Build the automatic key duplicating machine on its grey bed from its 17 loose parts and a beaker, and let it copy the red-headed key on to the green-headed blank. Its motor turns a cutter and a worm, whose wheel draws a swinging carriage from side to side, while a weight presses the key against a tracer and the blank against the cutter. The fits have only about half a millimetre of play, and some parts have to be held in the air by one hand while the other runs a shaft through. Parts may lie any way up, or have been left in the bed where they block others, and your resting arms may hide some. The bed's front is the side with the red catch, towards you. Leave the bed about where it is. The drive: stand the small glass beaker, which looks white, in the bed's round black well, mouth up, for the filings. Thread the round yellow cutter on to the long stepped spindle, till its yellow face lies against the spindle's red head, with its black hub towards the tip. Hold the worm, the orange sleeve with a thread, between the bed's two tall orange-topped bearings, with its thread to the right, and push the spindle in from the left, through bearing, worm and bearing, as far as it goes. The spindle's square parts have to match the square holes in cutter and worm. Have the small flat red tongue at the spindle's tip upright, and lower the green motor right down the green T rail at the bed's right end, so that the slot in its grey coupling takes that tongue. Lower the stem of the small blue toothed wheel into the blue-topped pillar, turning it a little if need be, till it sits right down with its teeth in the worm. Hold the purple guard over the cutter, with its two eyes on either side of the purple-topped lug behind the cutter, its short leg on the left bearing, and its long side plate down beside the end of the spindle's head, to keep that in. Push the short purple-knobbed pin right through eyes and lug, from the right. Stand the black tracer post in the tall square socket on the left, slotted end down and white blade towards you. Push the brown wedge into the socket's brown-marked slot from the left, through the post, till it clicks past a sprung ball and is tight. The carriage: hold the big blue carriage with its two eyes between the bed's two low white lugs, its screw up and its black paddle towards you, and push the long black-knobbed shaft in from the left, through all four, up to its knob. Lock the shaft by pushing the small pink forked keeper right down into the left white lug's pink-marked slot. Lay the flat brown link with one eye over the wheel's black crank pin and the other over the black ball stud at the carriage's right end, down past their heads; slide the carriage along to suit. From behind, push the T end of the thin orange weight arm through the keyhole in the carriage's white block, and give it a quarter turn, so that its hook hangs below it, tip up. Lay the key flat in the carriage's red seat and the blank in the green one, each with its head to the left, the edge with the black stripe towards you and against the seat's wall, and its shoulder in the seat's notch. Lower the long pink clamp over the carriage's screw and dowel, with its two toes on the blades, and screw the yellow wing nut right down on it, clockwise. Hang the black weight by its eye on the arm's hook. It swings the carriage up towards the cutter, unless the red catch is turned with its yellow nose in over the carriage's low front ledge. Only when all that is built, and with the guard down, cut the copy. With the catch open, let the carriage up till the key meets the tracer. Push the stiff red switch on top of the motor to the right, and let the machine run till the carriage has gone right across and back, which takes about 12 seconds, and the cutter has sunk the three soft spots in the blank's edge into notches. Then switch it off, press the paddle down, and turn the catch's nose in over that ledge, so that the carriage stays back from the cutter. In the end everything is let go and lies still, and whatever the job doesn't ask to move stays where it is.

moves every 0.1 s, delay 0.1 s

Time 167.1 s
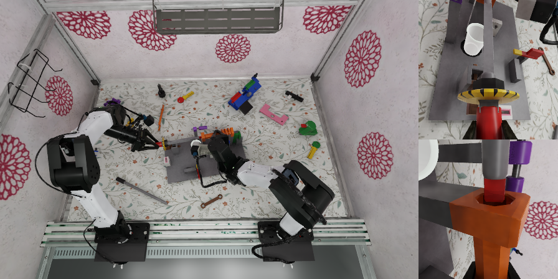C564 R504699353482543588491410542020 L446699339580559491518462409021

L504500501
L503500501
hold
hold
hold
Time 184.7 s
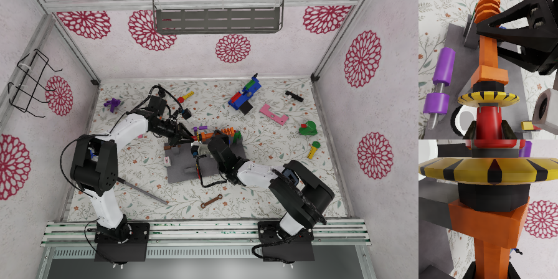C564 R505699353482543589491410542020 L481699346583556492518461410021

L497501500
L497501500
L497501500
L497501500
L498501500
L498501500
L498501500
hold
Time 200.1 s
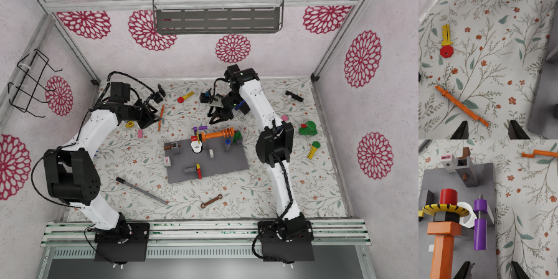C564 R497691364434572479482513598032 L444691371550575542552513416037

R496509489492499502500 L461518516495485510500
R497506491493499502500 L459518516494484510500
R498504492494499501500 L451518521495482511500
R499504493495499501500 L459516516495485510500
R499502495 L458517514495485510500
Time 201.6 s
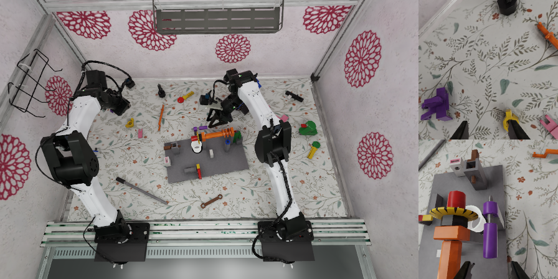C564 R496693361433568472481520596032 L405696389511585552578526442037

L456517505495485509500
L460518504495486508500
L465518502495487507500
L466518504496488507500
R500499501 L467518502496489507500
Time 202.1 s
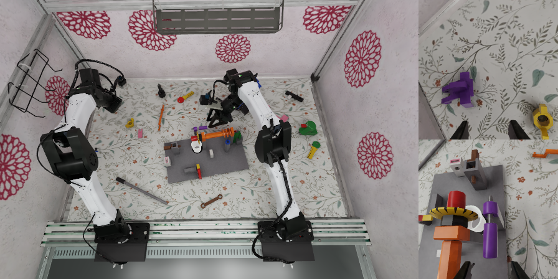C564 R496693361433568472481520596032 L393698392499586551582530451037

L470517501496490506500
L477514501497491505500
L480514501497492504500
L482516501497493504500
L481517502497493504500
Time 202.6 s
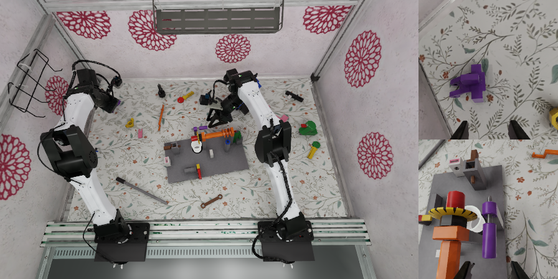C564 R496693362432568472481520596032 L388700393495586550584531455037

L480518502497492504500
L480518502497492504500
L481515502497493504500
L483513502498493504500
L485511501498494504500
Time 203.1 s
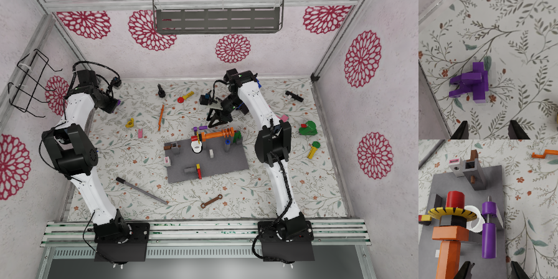C564 R496693362432568472481520596032 L386703394493587549584531456037

L486510500498494504500
L486510500498494504500
L486510500498494504500
L488509499498495503500
L491506499499497502500
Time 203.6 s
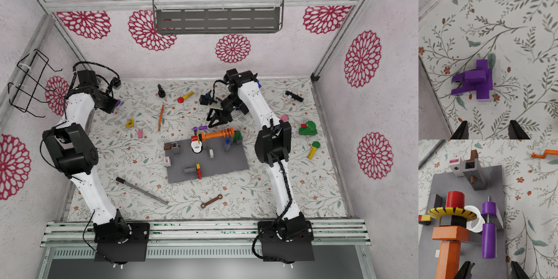C564 R496693362432568472481520596032 L384705394490587548585532458037

L495501500
L499499501
hold
L502499501
L502500500
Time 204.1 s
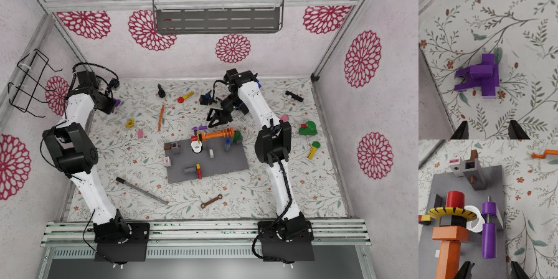C564 R496693362432568472481520596032 L382706394488587547585533460037

L502500500
L502500500
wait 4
R495504501501501500500
R490508501
R489507502
R488504500
R490504498
R494503498
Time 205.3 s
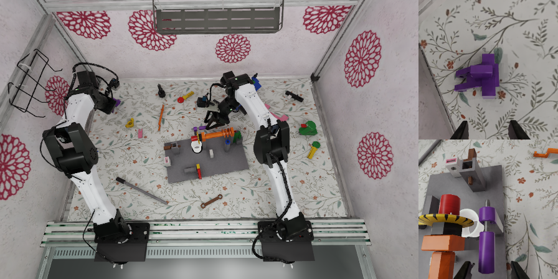C564 R493697361433568472481521596032 L382706394488587547585533460037

R493500501502501500500
R493499503
R493499502
R494501499
R494502497500500500500
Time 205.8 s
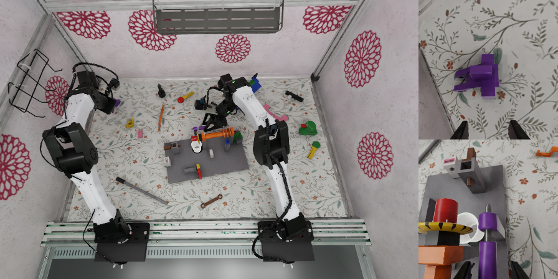C564 R491699360433568472481521596032 L382706394488587547586533460037

R495502497
R496499499
R498499500
R498496501
R498495501
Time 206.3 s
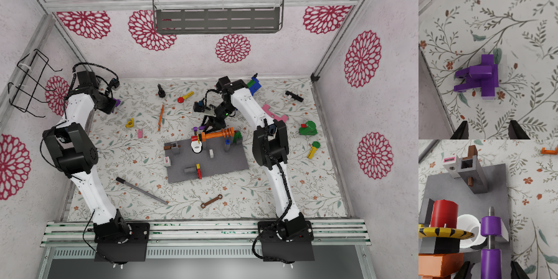C564 R490701359433568471481522596032 L382706394488587547586533460037

R498495501
R499495501
R499495500
R499497500
hold
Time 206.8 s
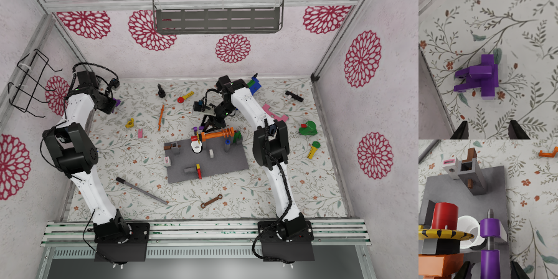C564 R490700359433568472481521596032 L382706394488587547586533460037

hold
hold
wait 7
R500501500500500499468
R500501500500500499468
R500502500500500499487
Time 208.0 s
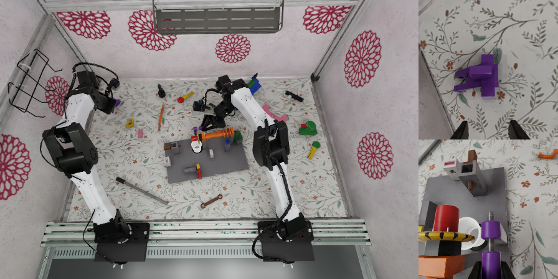C564 R490699359433568472481520596014 L382706394488587547586533460037

R500501500500500500487
R500501500500500500487
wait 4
R503501500
R506500500
R506500500
R507500500
R508500500
R509500501
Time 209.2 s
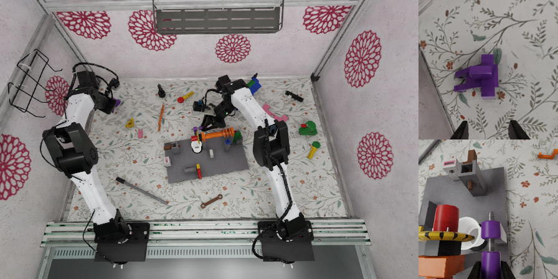C564 R490699359432569473481520596014 L382706394488587547586533460037

R510500501
R510500501
R510500501
R509500500
R507500500
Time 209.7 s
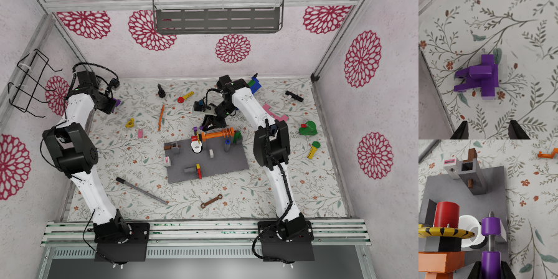C564 R490699359433569473481520596014 L382706394488587547586533460037

R507500500
R507500500
R507500500
R504500500
hold
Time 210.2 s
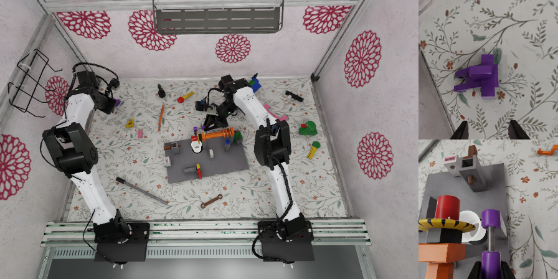C564 R492699359433569473482520596014 L382706394488587547586533460037

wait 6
R505500500
R511500500
R515500500
R519500501499499500490
R515500500
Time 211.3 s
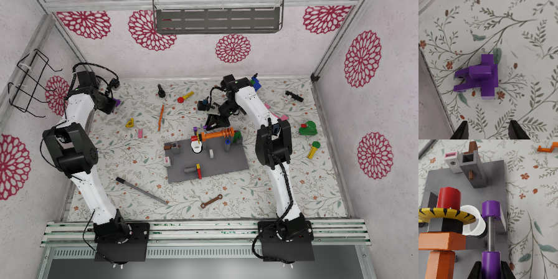C564 R495699360433569472481520596014 L382706394488587547586533460037

R513500501
R510501503
R510501504
R508501505
R508502506
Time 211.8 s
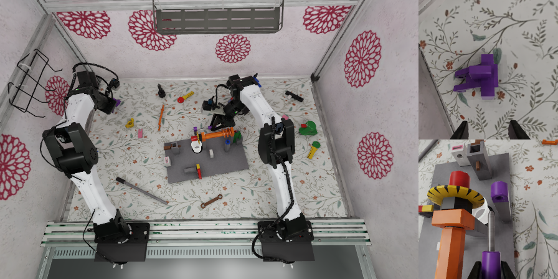C564 R500699359434569470480522595014 L382706394488587547586533460037

R508502507501501500490
R509502508
R510504507500502500490
R508506506
R505508504
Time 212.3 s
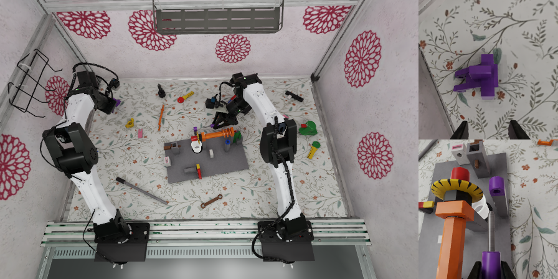C564 R502697360433569472480520596014 L382706394488587547586533460037

R503509503
R502509503
R502509503
R502509503
R502508503
R501508503
R501506503
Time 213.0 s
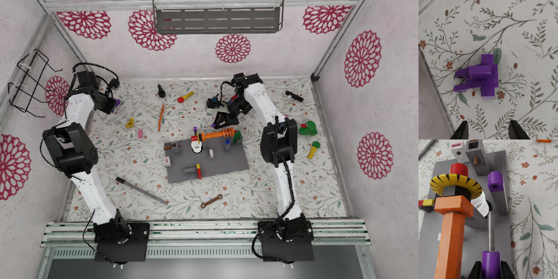C564 R503698361433569472481521596014 L382706394488587547586533460037

R500504502
hold
hold
hold
hold
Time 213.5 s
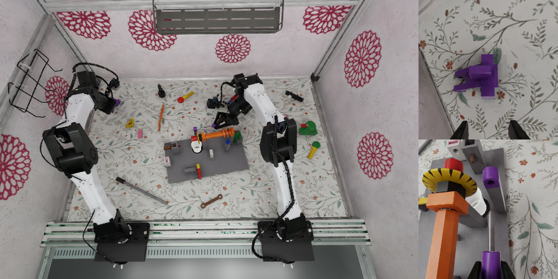C564 R503699362433569472481521596014 L382706394488587547586533460037

hold
L500507506501499501500
L499513511501499502500
L498514512
L497519512
L497519513
L497513513
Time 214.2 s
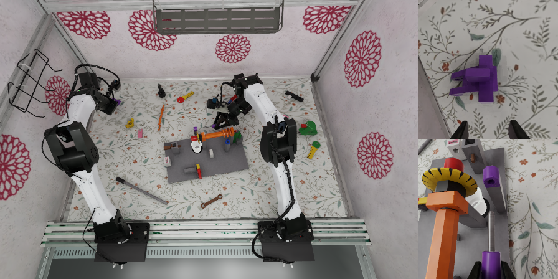C564 R503699361433569472481521596014 L382710395488588546586533460037

L497509514502499502500
L497507514503499502500
L497507515503499502500
L497509513
L497510513
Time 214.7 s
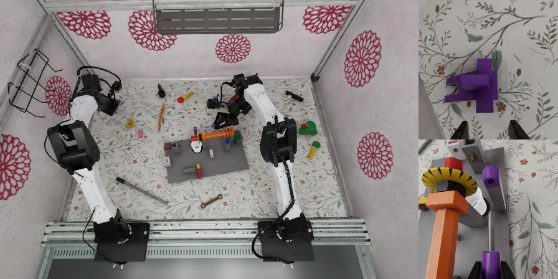C564 R503699361433569472481521596014 L381713397488588546586533460037

L497511512
L497508512
L497505511
L498502510
L498501510
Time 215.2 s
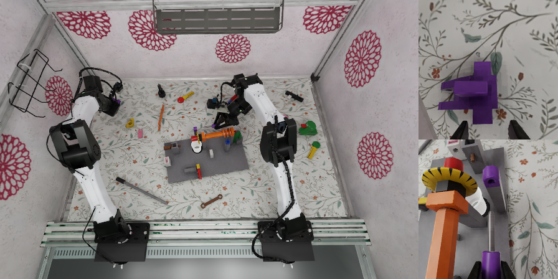C564 R503699361433569472481521596014 L381716398488588546586533460037

L498501509
L498501509
L498502507
L499502504
hold
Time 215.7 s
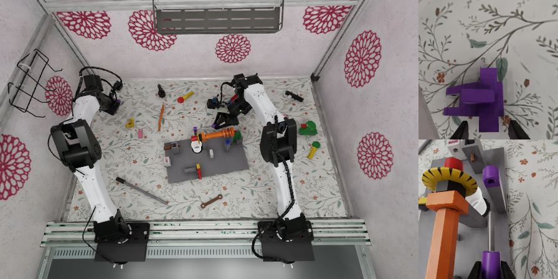C564 R503699361433569472481521596014 L380716400487587548585534461037

hold
hold
hold
L500500500499500500462
L500500499499500500462
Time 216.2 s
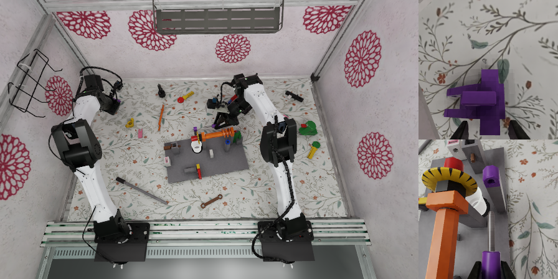C564 R503699361433569472481521596014 L380716400486587548585535461027

L501501499499500500484
L501502497498500500484
L501502497498500500484
L501502497
L501501498
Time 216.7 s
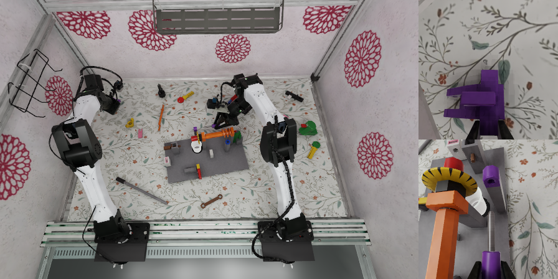C564 R503699361433569472481521596014 L380716401486587548585535461016

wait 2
L502491496498501499490
L504482494497501498490
L521470497499505496490
L538460500502510494490
L550460499503513493490
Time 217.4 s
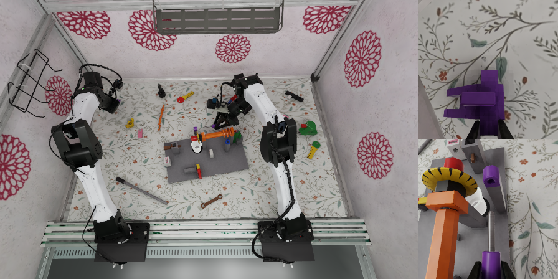C564 R503699361433569472481521596014 L382714399487589544585533459016

L554456499505514492490
L550450499507513492490
L532456499507509494490
L531461495506509494490
L535465492505510493490
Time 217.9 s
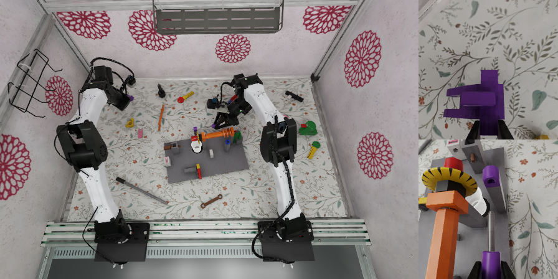C564 R503699361433569472481521596014 L399706399499589545581527448016

L543465490505512492490
L537468491505511493490
L538468490505512493490
L538468487505512493490
L542468484504513492490
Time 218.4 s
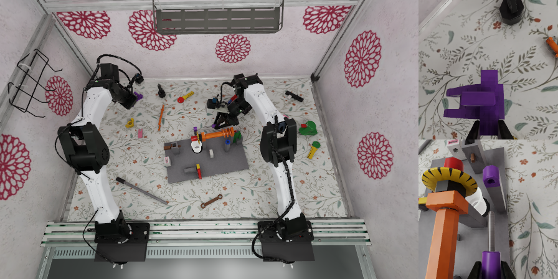C564 R503699361433569472481521596014 L412701397509588546577523441016

L535470487504511493490
L537468486505512493490
L537470483504512492490
L542469479504513491490
L535471484504511492490
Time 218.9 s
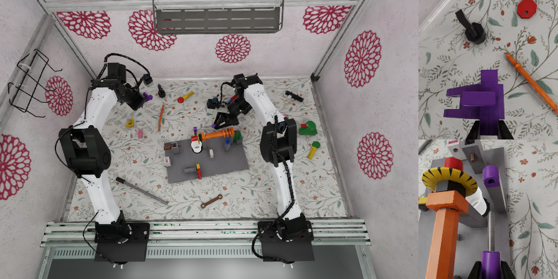C564 R503699361433569472481521596014 L425696393520587544571518432016

L536470482504512492490
L536471479504512492490
L541471475503514491490
L534472479504512492490
L535471478504512491490
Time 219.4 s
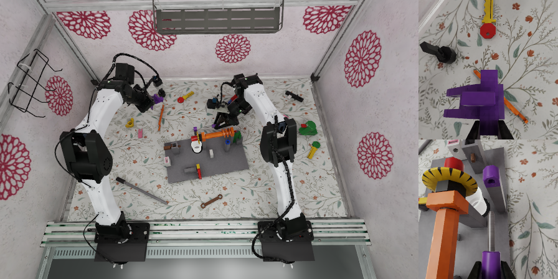C564 R503699361433569472481521596014 L438692387530586542564514424016

L534473475503512491490
L539472471503514490490
L532473476504512492490
L533473474504513491490
L532474471503513491490
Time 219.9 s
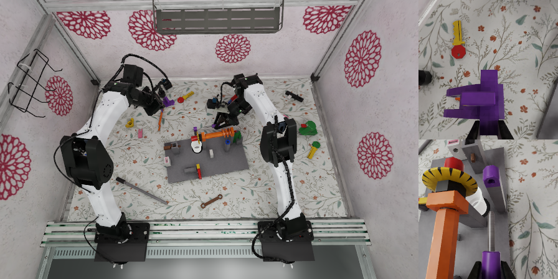C564 R503699361433569472481521596014 L450687380540584537555510417016

L537474467502514490490
L531476472503512491490
L530475470503513490490
L530476468502513490490
L534475464502514489490
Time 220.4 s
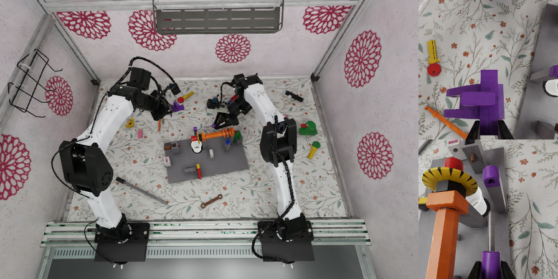C564 R503699361433569472481521596014 L461684371549581531546506412016

L529477470503512490490
L528478467503513489490
L527478465503513489490
L530478463503514489490
L532478464504515488490
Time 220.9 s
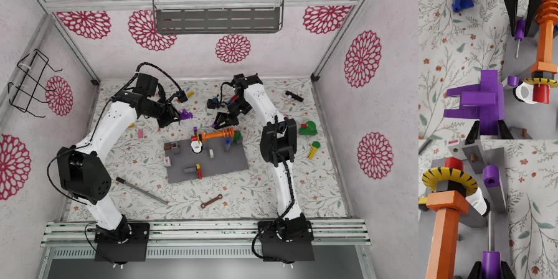C564 R503699361433569472481521596014 L470682360557579523536502407016

L528479469505514488490
L522482474505512489490
L517483479505510490490
L513487483505508491490
L509490486504507492490
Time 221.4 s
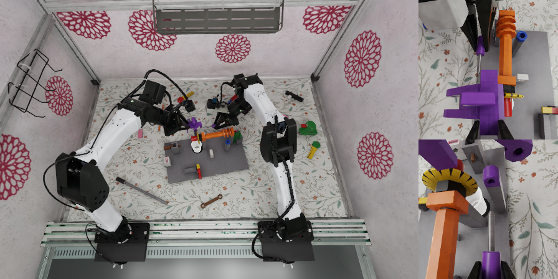C564 R503699361433569472481521596014 L478681351564575516525500403016

L507492488503506493490
L507491489503505494490
L507492489503505494490
L506493488503505494490
L505492489503505494490
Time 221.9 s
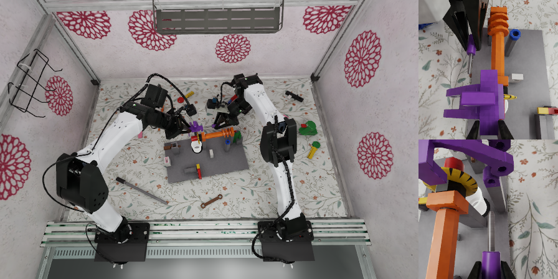C564 R503699361433569472481521596014 L479684349564575514523498403016

L505488491504504494490
L505486492504504493490
L505486492504504494490
L505486492503504494490
L505486492503504494490
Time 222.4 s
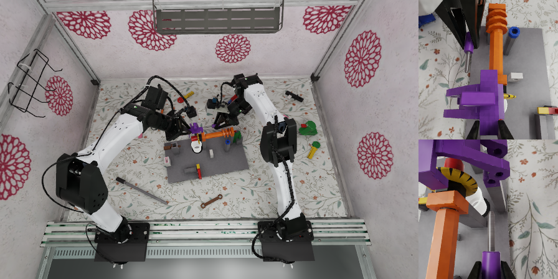C564 R503699361433569472481521596014 L479685348565575514523499403016

L505485492503504494490
L505487493503504494490
L504490496502503496490
L502496498501502498490
L501501500
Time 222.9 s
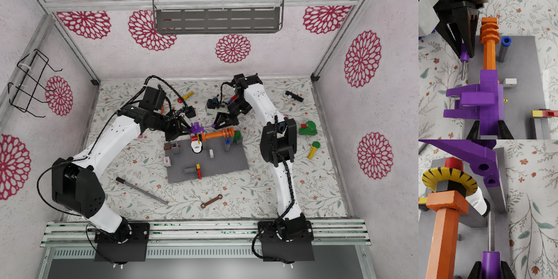C564 R503699361433569472481521596014 L480681346569571514520500402016

hold
L500502501
L499502501
L499502501
L499502501
L500502501
L500502500
L499502501
L499502501
L498505501
L497507501
L496510502
L495512502
L497510502
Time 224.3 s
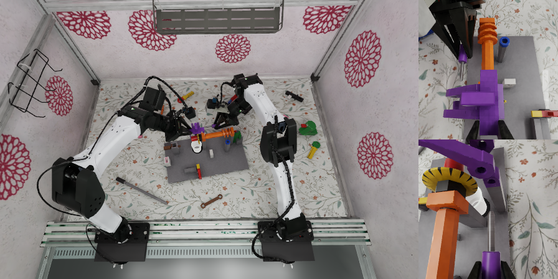C564 R503699361433569472481521596014 L480682346569571514519500402016

L498508502
L498506502
L498506502
L498506502
L498505502
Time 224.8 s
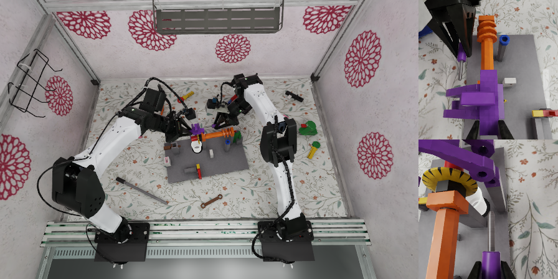C564 R503699361433569472481521596014 L480683346569571514519501402016

L498505501
L498505501
L498503501
hold
hold
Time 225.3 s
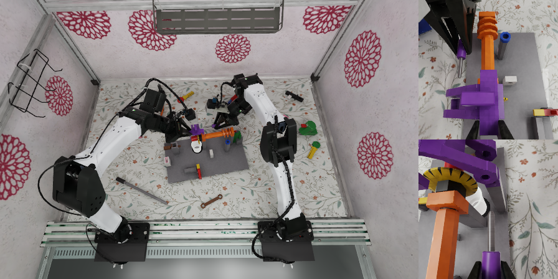C564 R503699361433569472481521596014 L480684346569571513519500402016

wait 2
L501500500
L501501501
L500502501
L500504501
L500505500
L500506500
L500507499
